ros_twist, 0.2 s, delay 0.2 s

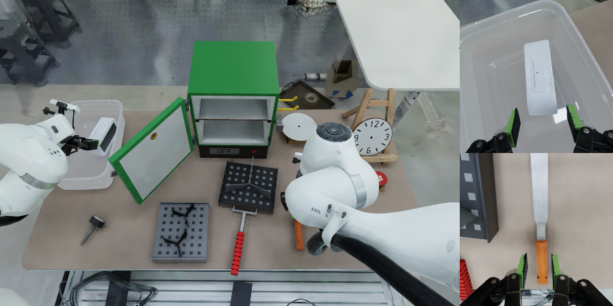R 328 -193 65, -10 1 -100, -5 -100 -1, 36. L 558 477 102, 61 -12 -79, -22 -98 -2, 65. Camera 1 -1 867, 56 1 -83, 1 -100 -1

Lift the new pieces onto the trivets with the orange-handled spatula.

right_twist: {linear: {x: -0.005, y: -0.002, z: -0.061}, angular: {x: 0.00, y: 0.00, z: 0.00}}
right_gripper: {position: 0.036}
left_twist: {linear: {x: 0.000, y: 0.000, z: 0.000}, angular: {x: 0.00, y: 0.00, z: 0.00}}
left_gripper: {position: 0.065}
